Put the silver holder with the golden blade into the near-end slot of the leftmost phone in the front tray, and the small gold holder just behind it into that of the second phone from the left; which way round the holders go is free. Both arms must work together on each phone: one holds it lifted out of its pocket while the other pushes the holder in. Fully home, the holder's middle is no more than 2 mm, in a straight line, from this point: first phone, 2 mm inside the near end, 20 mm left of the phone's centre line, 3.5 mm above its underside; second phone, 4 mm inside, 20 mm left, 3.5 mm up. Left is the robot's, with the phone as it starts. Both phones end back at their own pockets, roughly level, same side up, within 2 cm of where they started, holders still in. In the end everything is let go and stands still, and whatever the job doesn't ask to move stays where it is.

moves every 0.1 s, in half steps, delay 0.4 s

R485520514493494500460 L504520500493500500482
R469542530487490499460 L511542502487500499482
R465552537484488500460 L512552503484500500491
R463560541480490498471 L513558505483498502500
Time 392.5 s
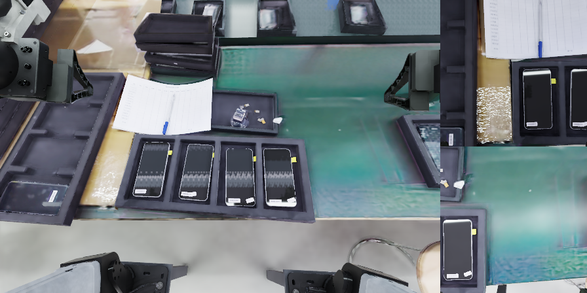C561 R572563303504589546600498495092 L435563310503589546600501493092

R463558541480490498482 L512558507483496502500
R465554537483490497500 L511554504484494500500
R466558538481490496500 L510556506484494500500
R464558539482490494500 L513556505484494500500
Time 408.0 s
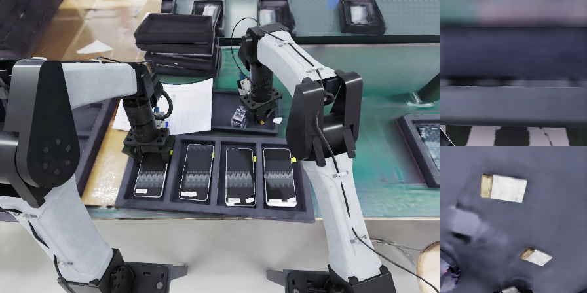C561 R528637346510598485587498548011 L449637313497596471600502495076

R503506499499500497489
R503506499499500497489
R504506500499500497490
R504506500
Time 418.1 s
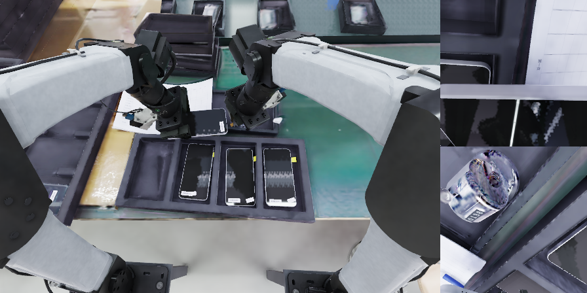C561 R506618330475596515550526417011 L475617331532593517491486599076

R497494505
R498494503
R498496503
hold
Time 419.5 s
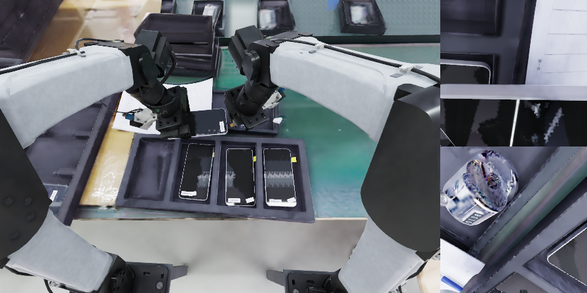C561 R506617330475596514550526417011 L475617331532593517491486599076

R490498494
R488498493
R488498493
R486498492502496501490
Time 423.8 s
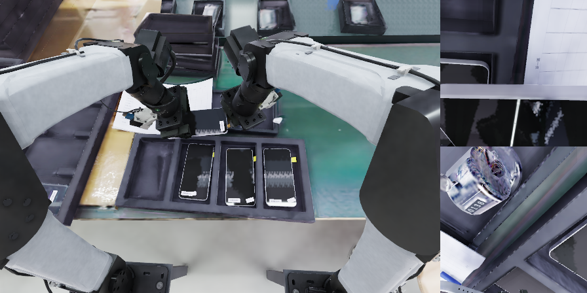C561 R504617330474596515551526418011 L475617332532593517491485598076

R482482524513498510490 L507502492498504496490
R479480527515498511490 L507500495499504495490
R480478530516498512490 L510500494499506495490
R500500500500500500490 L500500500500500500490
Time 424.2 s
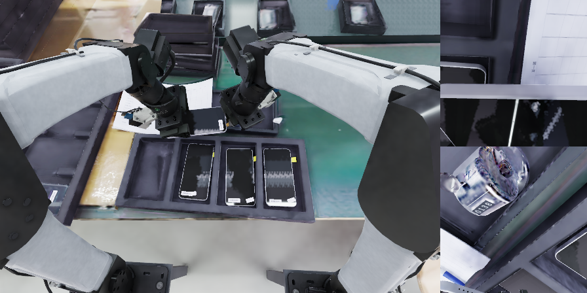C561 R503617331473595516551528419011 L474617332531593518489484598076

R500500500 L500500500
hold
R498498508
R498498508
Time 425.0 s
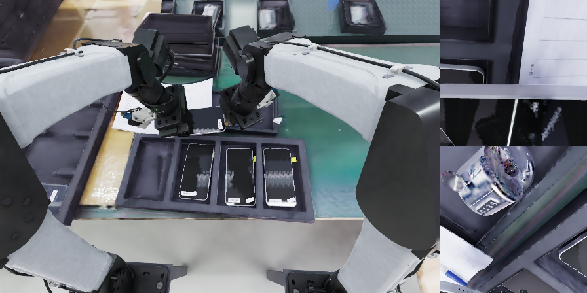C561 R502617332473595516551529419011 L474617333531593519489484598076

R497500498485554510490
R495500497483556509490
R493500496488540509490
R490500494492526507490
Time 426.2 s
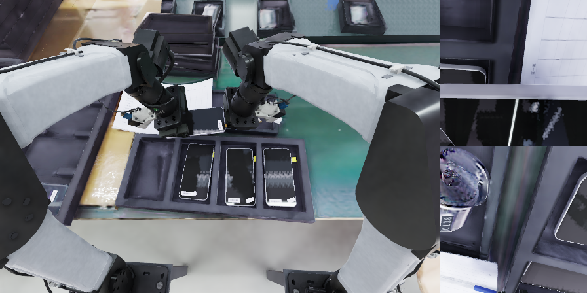C561 R502617330472595512513517402011 L474617332531593518490484598076

R475496483494496510490 L497500505
R474496481493494512490 L497500505
R471494478492494514490 L497500505
R469494477491494516490 L497500505
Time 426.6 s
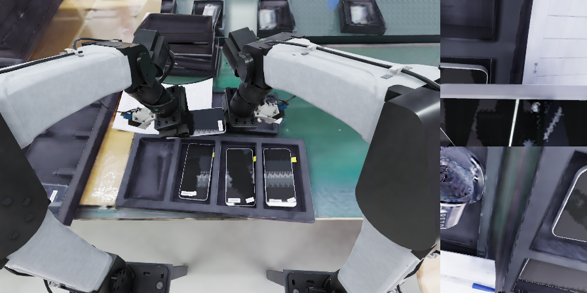C561 R502618329471595511513515402011 L474617332531593517490485598076

R500500500500500500490 L497500505
L497500505
L498500503
L498498503
L498498503
R494498499499498502490
R490500497500498504490
R488500497499498506490
R485500494498498508490
R482500494497496510490
R479498492496496511490
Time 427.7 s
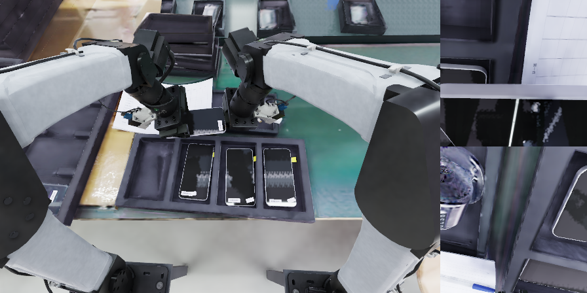C561 R502618329471595511513516402011 L474617332531593518490485598076

R475498490495496513490
R473494491496494514490
R471494490495494516490
R469492486495494516490
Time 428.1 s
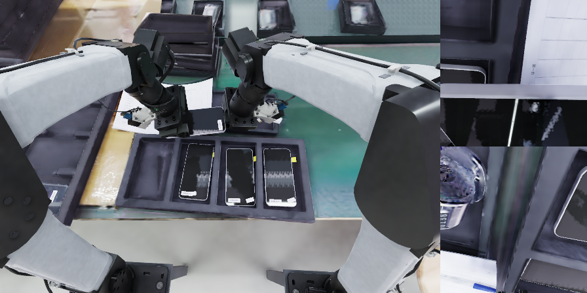C561 R501618330471595512513516402011 L474617332531593518489484598076

R467492485494494518490
R463490483493492519490
R463490481492492521490
R459488479492492521490
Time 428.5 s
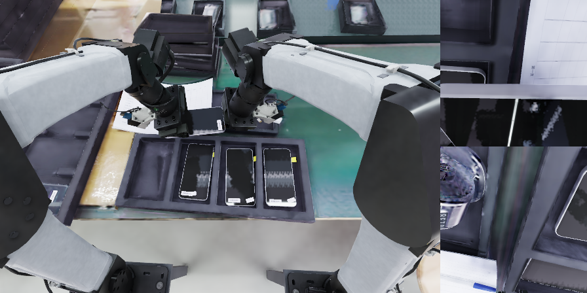C561 R501618330470595511513516402011 L474617332530594518489484598076

R456488477491490523490
R454486476491490523490
R451486474490490525490
R449484473490488525490
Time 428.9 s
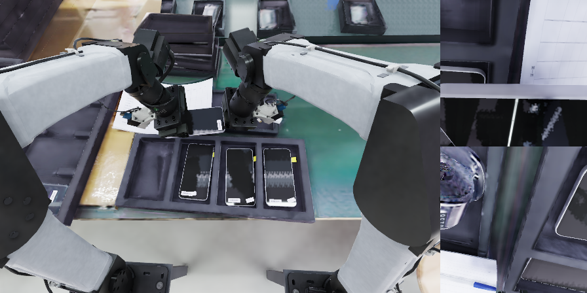C561 R501618330469594511512515402011 L474617332530594518489484598076

R445484471489488526490
R500500500500500500490
hold
hold
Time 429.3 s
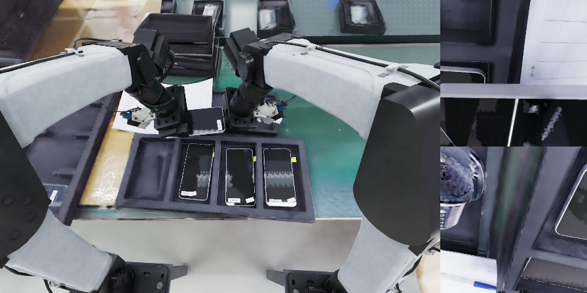C561 R501618330468594511512515402011 L473617332530594518489484598076

hold
R502502501501500498490
R507506504501502494490
R508508502
R506510501
R504514500
R504516500499500495490
R505518499497500494490
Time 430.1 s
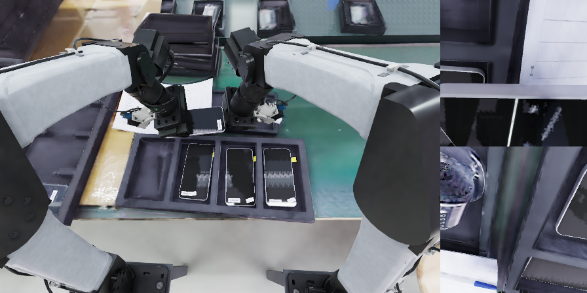C561 R501618330468594511512515402011 L474617333530593519489484598076

R505522499497500494490
R500500500500500500490
hold
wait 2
R507504504502502497490
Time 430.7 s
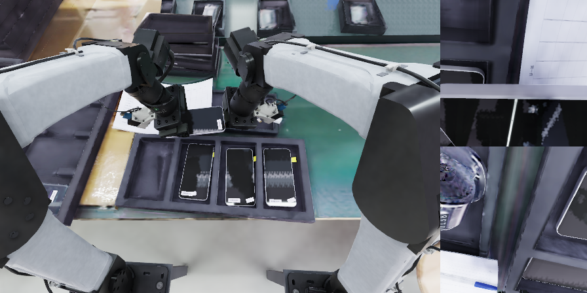C561 R501618330469594510512515402011 L474617333530593519489484598076

R510506506502502492490
R511510504502502492490
R511512504501502491490
R511514504500502493490
R511516504500502493490
R511520504500502493490
R511522504499502490490
R511524504499502490490
R511526504499502490490
R500500500500500500490
R500500500
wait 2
R505504503502502497490
R510506506502502492490
R510506506502502492490
R511508504502502492490
R510512506502502492490
R511514504501502491490
R511518504501502491490
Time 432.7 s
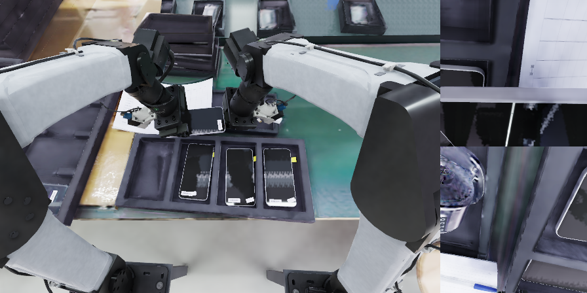C561 R501618330469595510512514402011 L474617333531593519489484598076

R511520504501502491490
R511522504499502490490
R511524504499502490490
R511526504499502490490
R500500500500500500490
R500500500
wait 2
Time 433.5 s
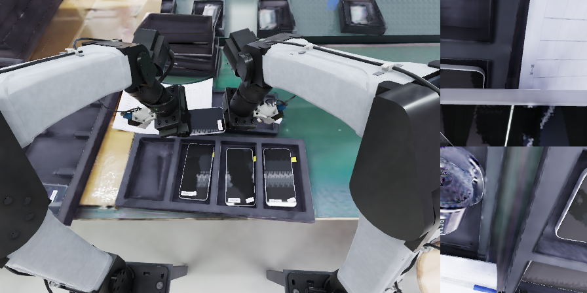C561 R501619330470595510512514402011 L474617333531593518489484598076

R508502502501502498490
R513502505500502496490
R511502504
R515502506501504494490
R520504509502504492490
R518504508502504492490
R522504510502504492490
R528504512503506490490
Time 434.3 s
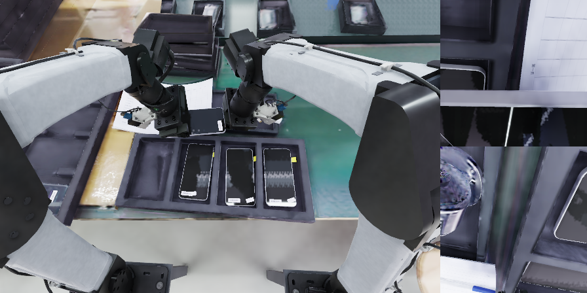C561 R502619330470595509512513402011 L474617332531593518489484598076

R528504512503506490490
R526504511503506490490
R526504511503506490490
R526504511503506490490
R526504511503506490490
R526504511503506490490
R526504511503506490490
R523504509502506492490
R521502508502504492490
R518502508501504494490
R515502506503504495490 L496500500
R494500499 L496500500
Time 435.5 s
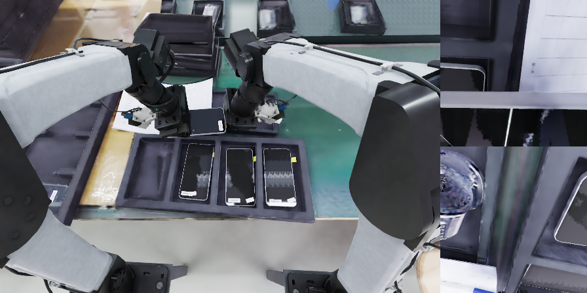C561 R502619330471595510512514402011 L474617332531593518489484598076

R475498488498494508490
R473498487497494510490
R475498488497494510490
R476498489497494510490
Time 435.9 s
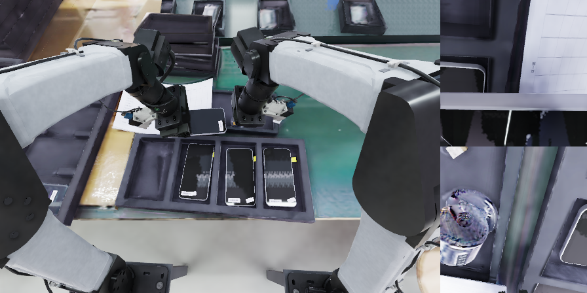C561 R509620333479597513508515401011 L474617332531593518489485598076

R483498490496496507490
R489500491
R496500495
hold
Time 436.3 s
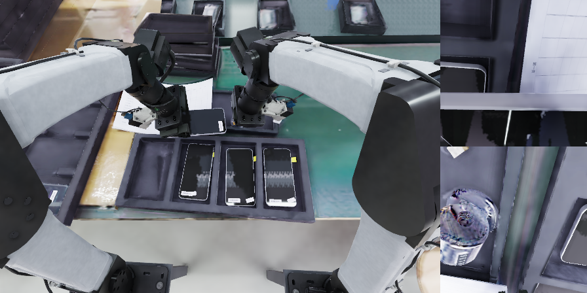C561 R507620333477596513509515402011 L474617332531593518489485598076

hold
hold
hold
R503478502506490497490
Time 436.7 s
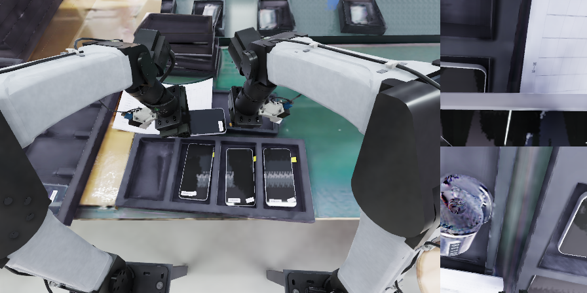C561 R506619332475596512509514401011 L474617332531593518490485598076

R505456503510480494490
R506442510519470495490
R502428524529462498490
R504426525536456498490
R506426526538452499490
R508432523536454498490
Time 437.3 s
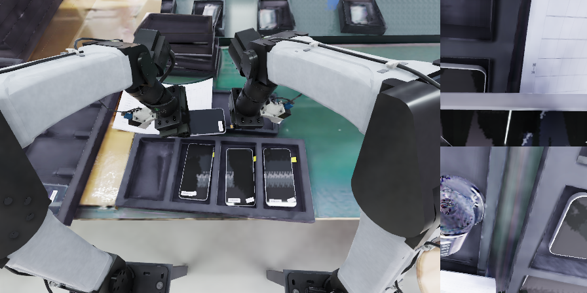C561 R507618330476597509515513402011 L474617332531593518490484598076

R508440523533458498490
R501450519530466501490
R496456514525472501490
R495464509518482501490
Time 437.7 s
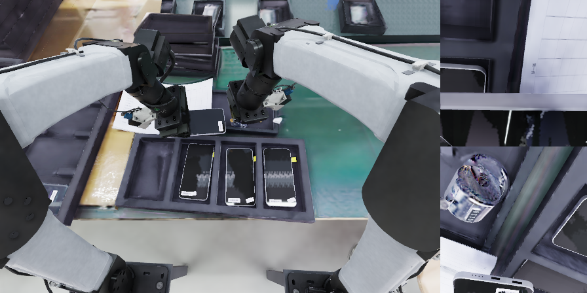C561 R506611331473595515536524410011 L474617332531593518490484598076

R492472502513488501490
R494476503511492502490
R495476504511494502490
R496478502511496502490
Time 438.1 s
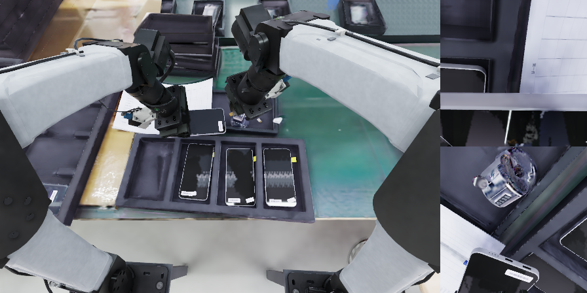C561 R505607332471594520548532419011 L474617332531593518490484598076

R498478503509496501490
R500480500509496501490
R502482501507498500490
R502484501506498501490
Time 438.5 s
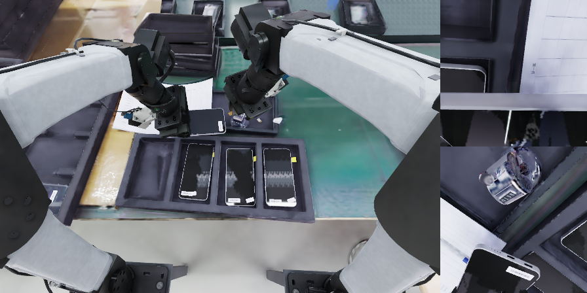C561 R505607333470593521549534420011 L474617332531593518490484598076

R500492500
hold
R501504498
hold
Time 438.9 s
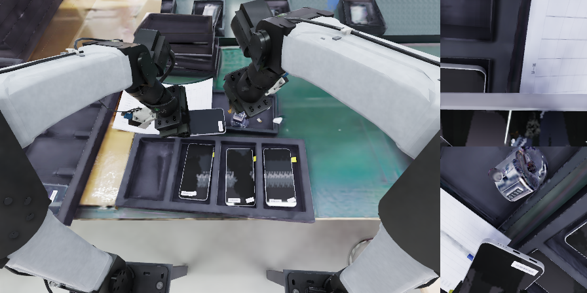C561 R504604333469592523550537421011 L474617332531593518490484598076

hold
hold
hold
R503524499492502498490
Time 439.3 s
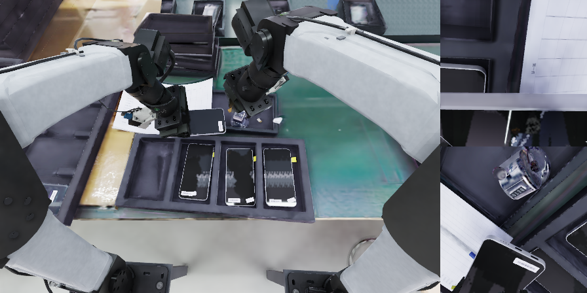C561 R504604333469592524550537422011 L474617332531593518490484598076

R505542499487504495490
R505550499485504494490
R505562499482504492490
R505566499482504492490
R505560499483504493490
R505552499485504494490
R505548499485504494490
R505544499487504495490
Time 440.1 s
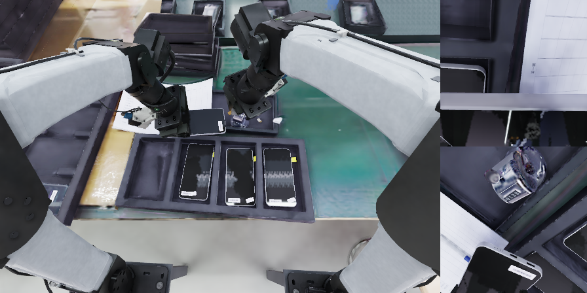C561 R505609333471593520551533421011 L474617332531593518490484598076

R505544499487504495490
R503542499489504496490
R503544499489504496490
R503540499489504496490
